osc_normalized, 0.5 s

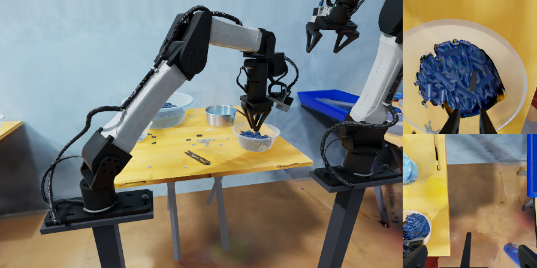R 273 -355 296, 43 1 -90, -3 -100 -2, 94. L 209 -117 77, -1 -5 -100, -100 0 1, 21. Camera -441 190 346, 90 -19 -39, -21 -98 0

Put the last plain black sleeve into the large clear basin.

[0.000, 0.000, 0.000, 0.000, 0.000, 0.000, -1.00, -0.001, -0.001, -0.001, 0.004, 0.004, 0.001, 0.56]
